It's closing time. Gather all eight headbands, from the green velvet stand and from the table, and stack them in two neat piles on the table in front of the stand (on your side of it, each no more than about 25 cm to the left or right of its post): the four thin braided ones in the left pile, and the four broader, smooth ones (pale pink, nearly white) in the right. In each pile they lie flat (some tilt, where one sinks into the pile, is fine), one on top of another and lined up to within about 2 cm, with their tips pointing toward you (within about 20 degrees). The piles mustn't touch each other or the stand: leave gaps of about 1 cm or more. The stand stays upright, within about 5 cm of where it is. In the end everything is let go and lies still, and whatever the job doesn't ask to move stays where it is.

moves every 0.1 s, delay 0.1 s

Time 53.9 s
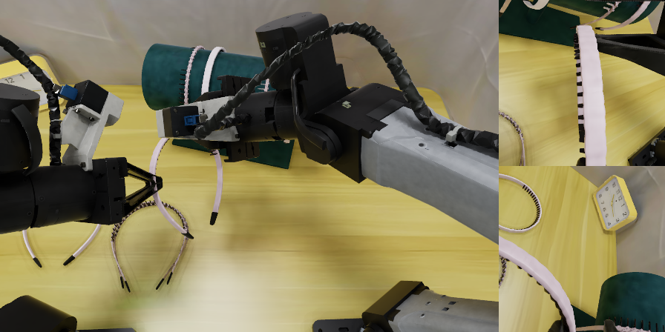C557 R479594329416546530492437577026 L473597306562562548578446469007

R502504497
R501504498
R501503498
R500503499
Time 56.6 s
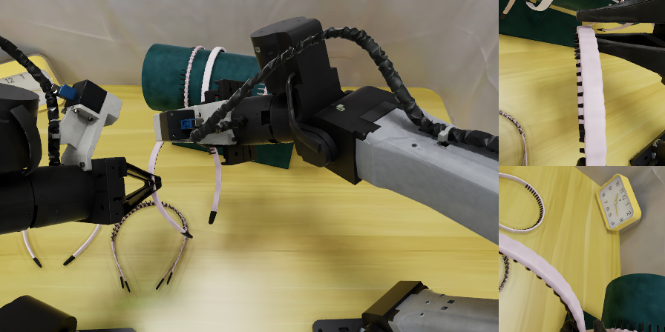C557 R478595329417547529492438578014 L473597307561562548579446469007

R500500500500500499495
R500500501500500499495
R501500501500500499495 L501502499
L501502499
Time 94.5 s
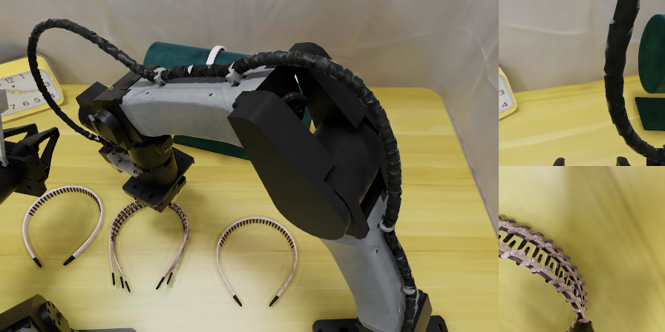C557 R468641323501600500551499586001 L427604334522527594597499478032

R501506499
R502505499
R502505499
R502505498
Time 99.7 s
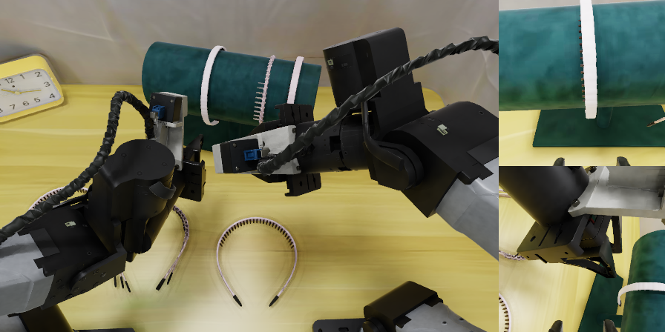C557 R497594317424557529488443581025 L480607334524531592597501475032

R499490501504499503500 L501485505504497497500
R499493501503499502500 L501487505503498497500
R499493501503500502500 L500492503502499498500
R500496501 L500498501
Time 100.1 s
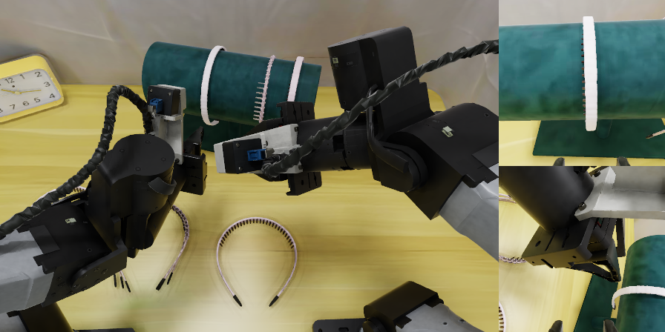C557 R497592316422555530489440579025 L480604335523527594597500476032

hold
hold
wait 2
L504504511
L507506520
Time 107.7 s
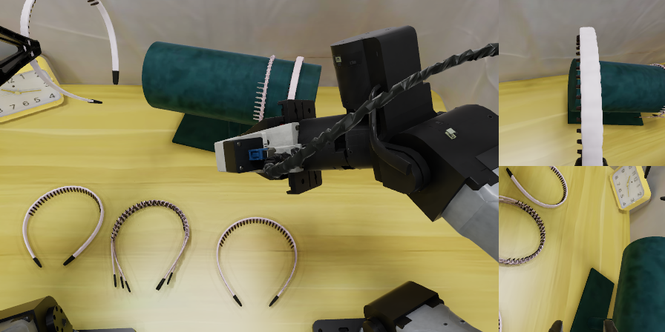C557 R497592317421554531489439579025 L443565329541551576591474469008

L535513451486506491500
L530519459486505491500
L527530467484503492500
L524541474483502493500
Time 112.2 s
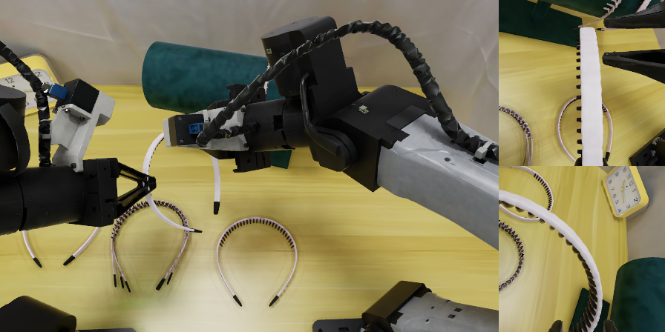C557 R482595326421553531492441580025 L471595306561562549579447469009

R486494508504500503500
R487493507504500503500
R489492506503500503500
R492491505503500502500
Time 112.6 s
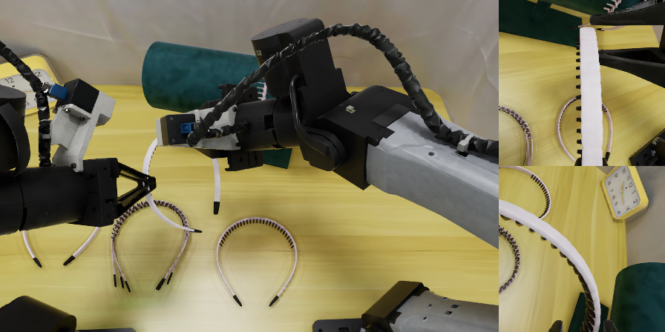C557 R480596327421552531492440580025 L471595305561562549579447469009

R493491504503500502500
R493490504503500502500
R493490504503500503500
R494490504503500502500
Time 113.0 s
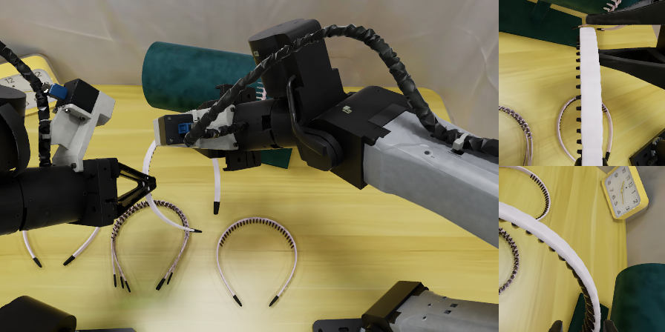C557 R479596327421552531492440580025 L471595305561562549579447469009

R496490504503500502500
R497492502
R499497501
hold
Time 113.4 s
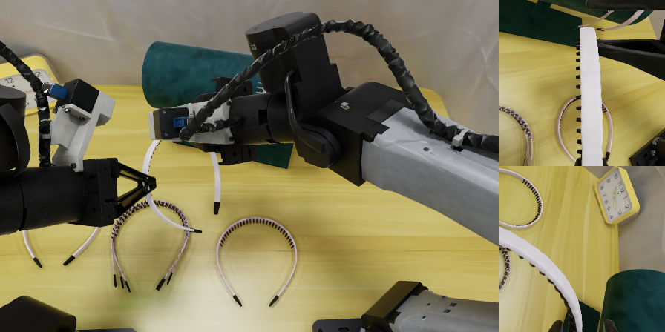C557 R478593328420550533493438578025 L471595305561562549579447469009

hold
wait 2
R500501500499500500495
R500501500499500500495
R500501500499500500490
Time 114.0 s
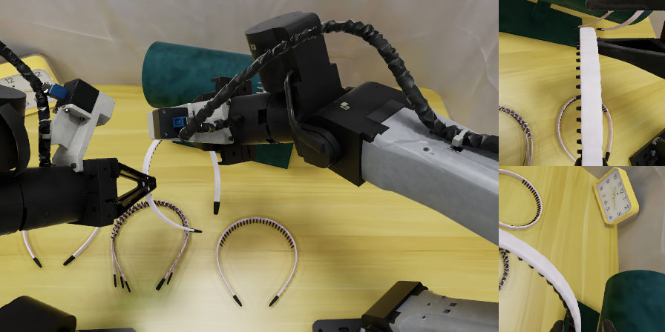C557 R478593328420550533493438578023 L471595305561562549579447469009

R500501500499500500490
R500501500500500500491
R501500500500500500493
R501500500500501500495 L500501498
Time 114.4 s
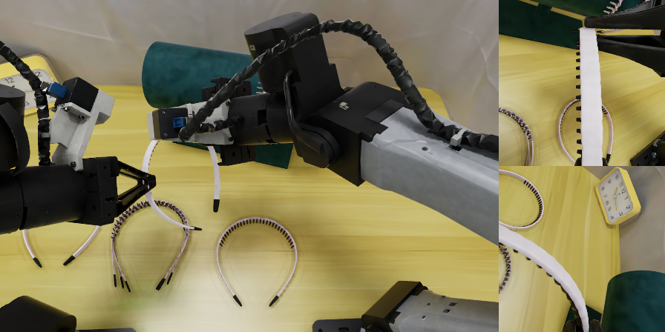C557 R478594328419550532493438578008 L471595306561562550579447469009

R501500501500501500495 L500502497
R501500501500501500495 L500502497
L500502497
L500502497
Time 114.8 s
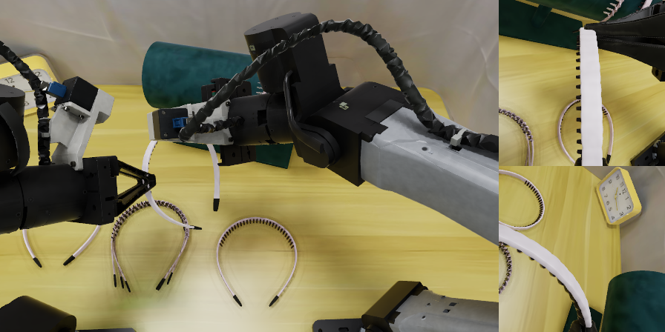C557 R478594328419550532493438578004 L471595306561562550579447469009

L500502497
R500500501501500500505 L500502498
L500501498
L501501497
R500499501 L501501497499501500518
L501501498499501500518
L490491493499501500512
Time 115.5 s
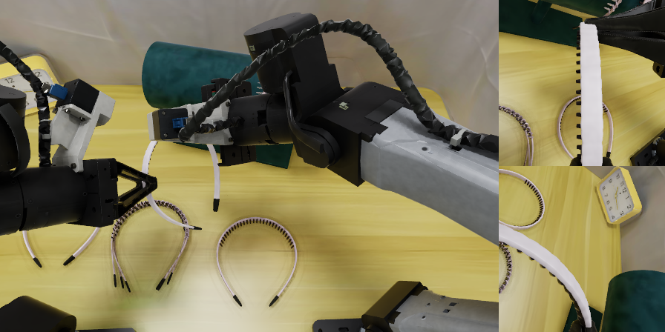C557 R478594328420550533493438578004 L471596305561563548579447469020

R500500498 L479479491502500501500
R500501497 L474472490504499502500
R507509494494503495500 L472480493503506506500
R514516492490508490500 L471496496500512511500
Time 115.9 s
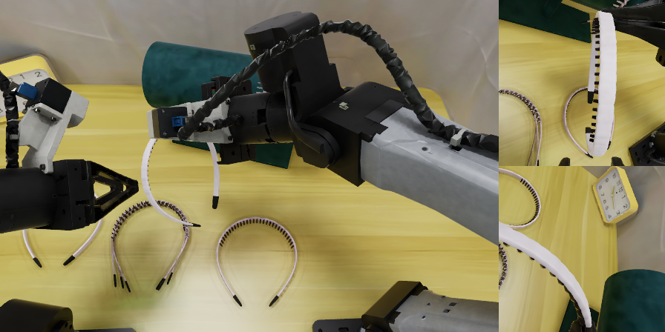C557 R478594329420550534494437578004 L465592302559564548580447473026

R521522490486512486500 L468512503496516516500
R524522488484514484500 L470520506496521519500
R520514491488511488500 L481514503500519515500
R521514491487512487500 L477513507502519517500
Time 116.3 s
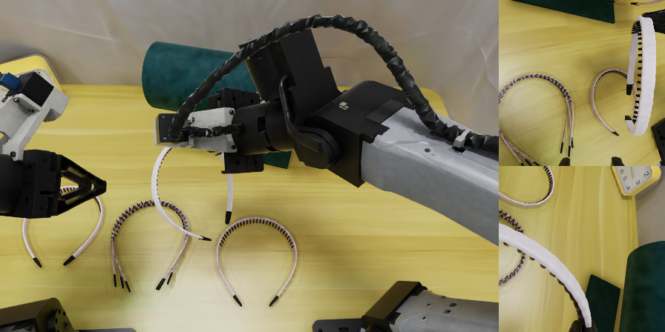C557 R482600327430562535495447585004 L455596304556575536583453470026

R523517490486513486500 L469515511501517520500
R518513490489510488500 L471511512502512518500
R520517490487511487500 L467516514500513519500
R523521489485512485500 L463520515499513521500
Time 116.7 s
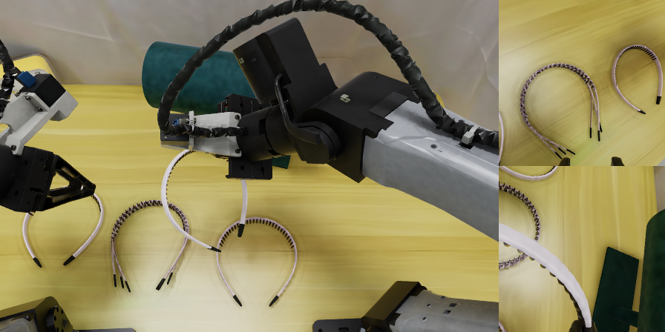C557 R487603325441572535500456590004 L449600307552582526582462457026

R519517490488510487500 L467514513500510519500
R520520489486511486500 L464517515500511521500
R522521487485512485500 L460518517499513523500
R519517490487510487500 L464515516500510519500
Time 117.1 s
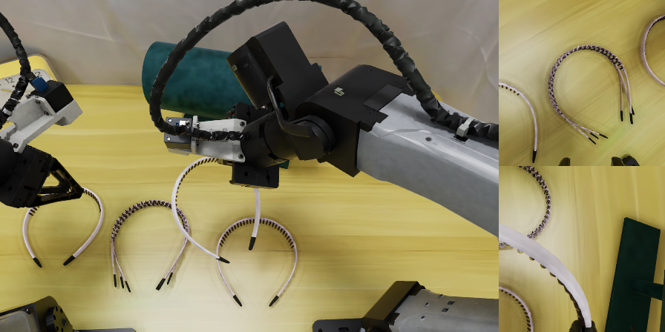C557 R492608324452582532505466594004 L442606309543589517581471449026

R521519488487511486500 L460517518499510521500
R523520487485512485500 L457518519499511523500
R519516488488510487500 L463514517500509520500
R522518488486511485500 L460516519499510521500
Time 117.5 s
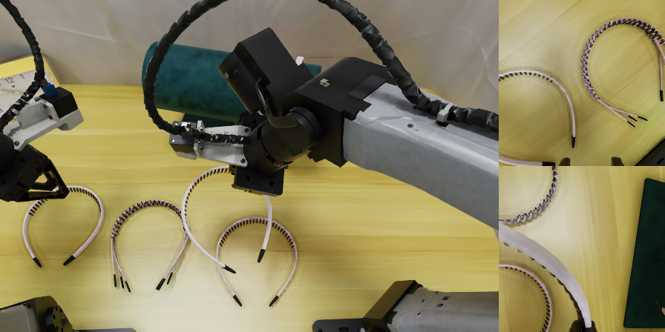C557 R497613322465590527512476596004 L433612313531595509578480440026

R523518486486511485500 L458516519499511522500
R520515488487509487500 L463514517499509519500
R521515487487509487500 L463514517499509519500
R520513487488509488500 L465511516499508518500
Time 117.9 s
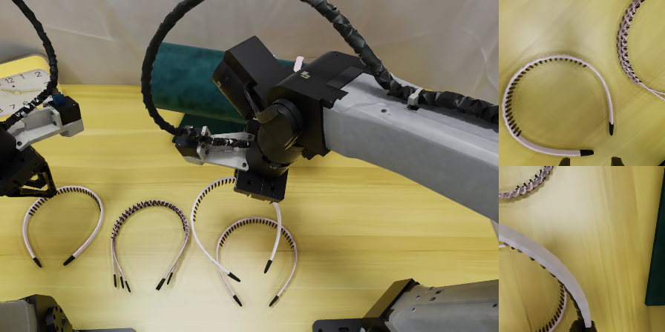C557 R501618320478595520519484597004 L426618317519598503573488433026

R519512488489508488500 L466511516499508517500
R518511488490507489500 L468509515499507516500
R515507490492505491500 L474505513501504513500
R514506491492505491500 L479501510501502511500
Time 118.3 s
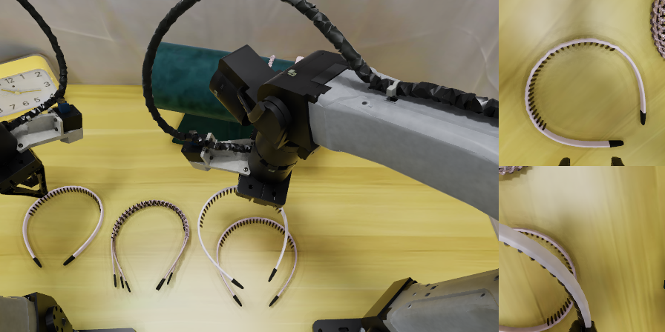C557 R504622318486598514525490596004 L420622319509600499568494427026

R514506491492505491500 L484498509502500508500
R515508491491506491500 L486498507501499507500
R516508490491506491500 L488498507501499506500
R516507490491506491500 L488498507501499506500
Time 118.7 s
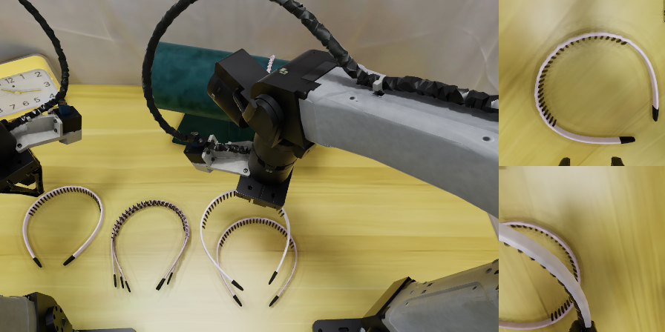C557 R506624318491599511529492596004 L418622320505600500566496425026

R516507490491506491500 L490498506501499505500
R515505491492504492500 L493499503501499503500
R513503492493503493500 L496500501
R511501492495502494500
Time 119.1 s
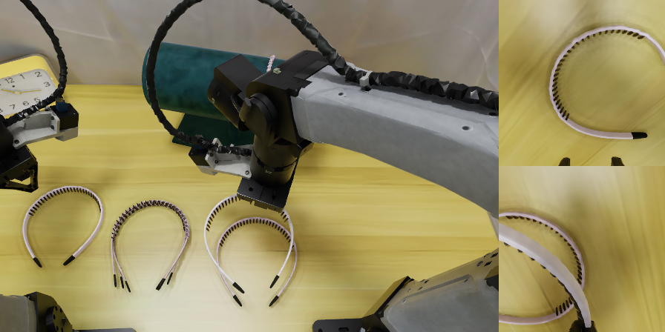C557 R508626317496600506532495594004 L415622321501600501567500426026

R510500493495501495500
R510500493495501495500
R509500492495501495500
R508500493496500496500
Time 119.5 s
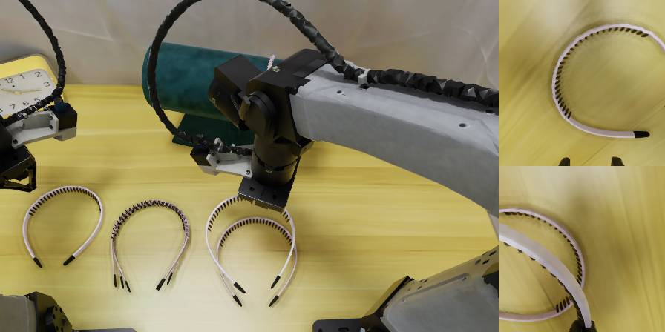C557 R509626317497600505533496594004 L415622322500600501567501426026

R506500494497500497500
R504500496
R502500498
hold
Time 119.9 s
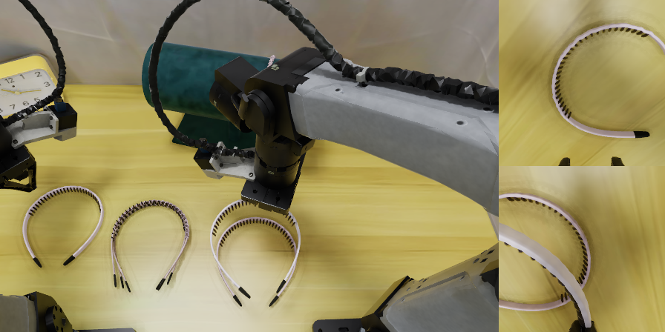C557 R510626315500600502534498594004 L415622322500600501567501426026

hold
hold
R499510502501498500500 L494511506499501500500
R498520504501496500500 L487523513499502500500
R498525504501496500500 L485527517
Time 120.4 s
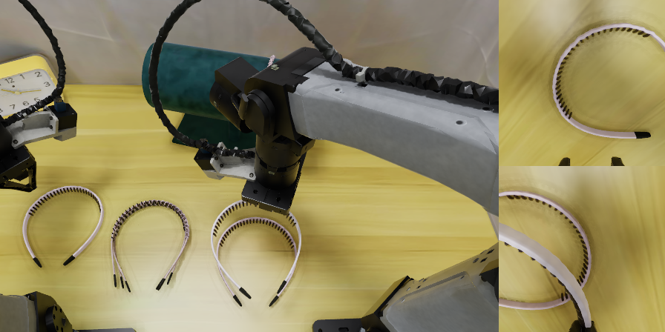C557 R510626315501600502533498594004 L414623322500600500567500426026

R500532502500495500500 L484532518501504500500
R499532503501494500500 L486532517502504501500
R499525503501495501500 L490526511502504501500
R498521503502496501500 L495526507501503501500
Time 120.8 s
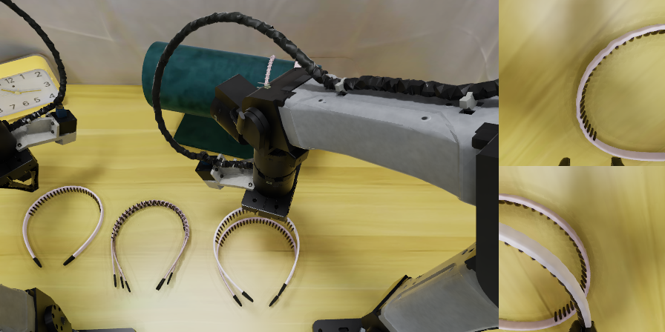C557 R510634316502600501530498595004 L410632327501600499566499425026

R498517502502497501500 L497524504502503501500
R499517501501497501500 L498524503
R500514499 L499519501
R500513498 L499516501
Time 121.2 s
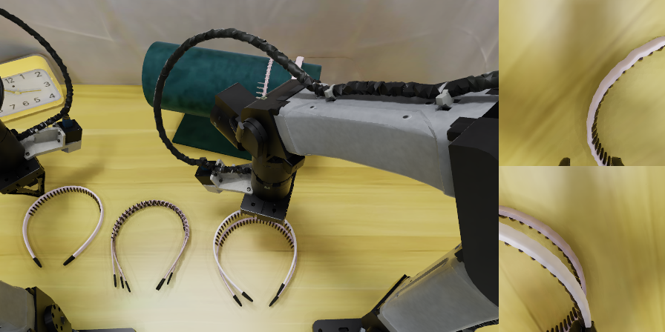C557 R510638317501600503529497596004 L409639328500600501565500424026

R501511498 L499514500
R501512497 L500515498
R502512497 L501515497
R502512496 L501514497
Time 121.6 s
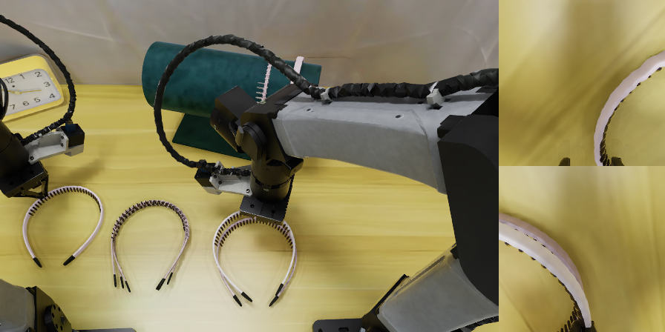C557 R509639317501600503528497596004 L408642329500600502565502424026

R502511496 L501514498
R502511496 L501514497
R502509496 L501511497
R502508496 L502508496
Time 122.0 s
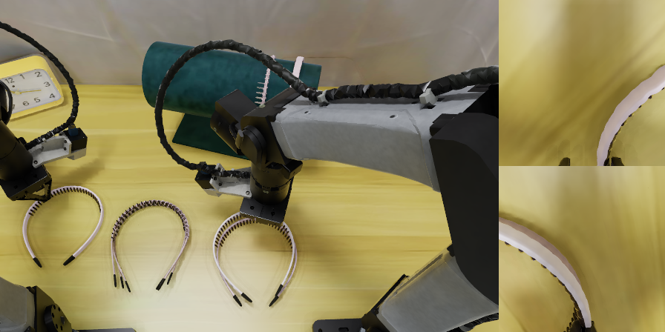C557 R509641317501600503528497596004 L408645329500600502565502424026

R502507496 L502505497
R503507496 L502505496
R503507495 L502505495
R502506496 L502505495
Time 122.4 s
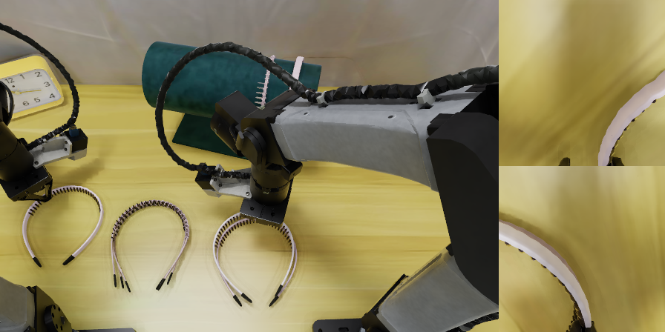C557 R509642317501600503528497596004 L408646330499600503565502424026

R501503498 L502504496
L502503497
L502503497
L501503497
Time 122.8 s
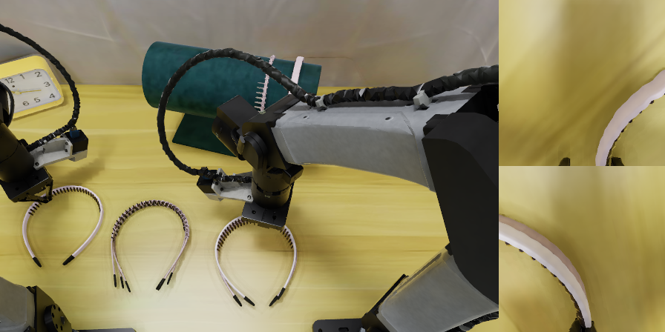C557 R510643317501600503527497596004 L408646329500600502564502423026

L501503497
L501503497
L502503497
L502503497
L501503497
L501503497
L502503497
R500499500500500500528 L502503497498500499495
R500499500500500500528 L501503497498500499495
R500499500500500500518 L501503497498500499490
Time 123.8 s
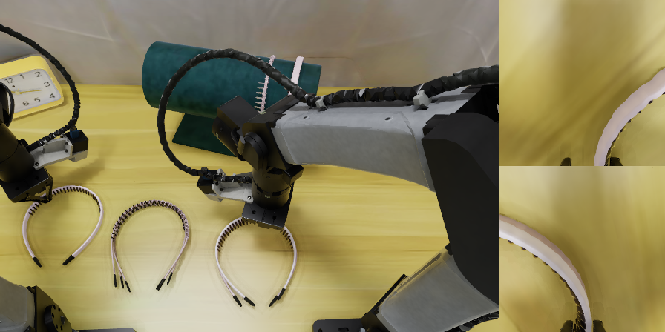C557 R510643316501600503527497596022 L408646329500600502564502423023

L500503498499500500490
L500502499499500500491
L498502500500500501493
L498502500500500501495
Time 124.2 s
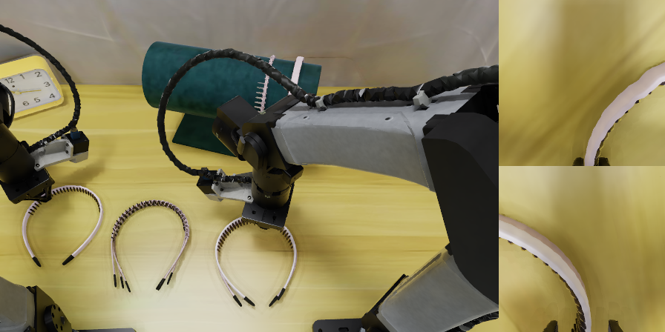C557 R510643316501600503527497596031 L409646328501600501564500423009

L498502500500500501495
R501484499501501500500 L498502500500500501495
R502469499502502501500 L498503500500500501495
R501467501503503502500 L499503500
